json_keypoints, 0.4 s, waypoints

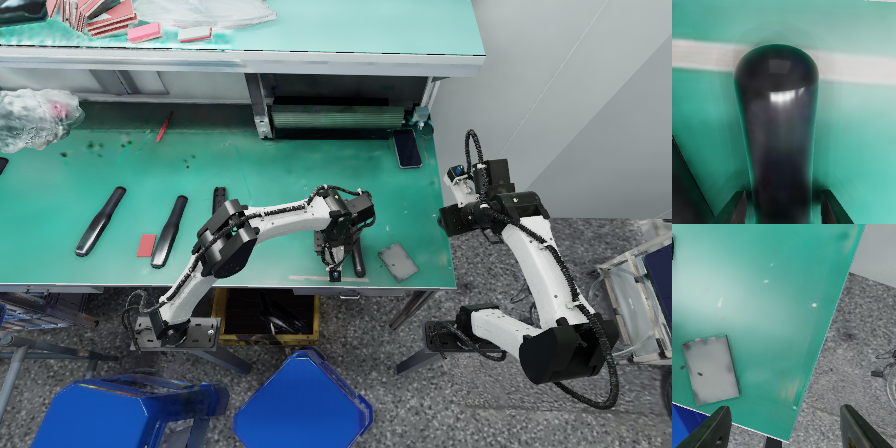R 247 -317 177, 40 14 -91, 33 -94 1, 64. L 225 -29 13, 1 -1 -100, -6 100 -1, 45. Camera -168 -17 951, 45 -2 -89, 0 -100 2
{"right": {"points": [199.5, -333.0, 285.8, 233.5, -277.1, 176.7, 261.4, -356.5, 177.2]}, "left": {"points": [224.3, -27.3, 133.3, 223.0, 3.5, 12.9, 226.8, -60.9, 13.7]}}

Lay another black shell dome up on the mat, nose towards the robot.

{"right": {"points": [199.8, -333.0, 285.8, 233.8, -277.1, 176.8, 261.6, -356.3, 177.3]}, "left": {"points": [221.1, -28.0, 177.4, 220.2, 2.9, 57.1, 223.4, -60.9, 57.6]}}
